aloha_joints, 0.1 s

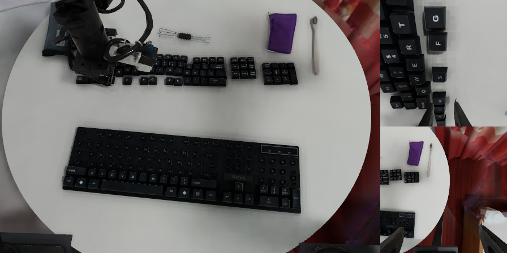R joints -13 79 98 -84 -7 -10, 280 -354 295, 45 2 -89, -1 -100 -3, 92. L joints -19 121 91 -62 0 72, 371 183 30, -2 1 -100, -100 1 2, 24. Camera 26 -13 535, 42 3 -91, 3 -100 -2
[-0.333, 2.107, 1.585, -1.081, 0.006, 1.252, 0.26, -0.230, 1.370, 1.713, -1.465, -0.114, -0.183, 1.00]

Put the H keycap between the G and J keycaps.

[-0.333, 2.101, 1.586, -1.079, 0.006, 1.252, 0.26, -0.230, 1.370, 1.713, -1.465, -0.114, -0.183, 1.00]
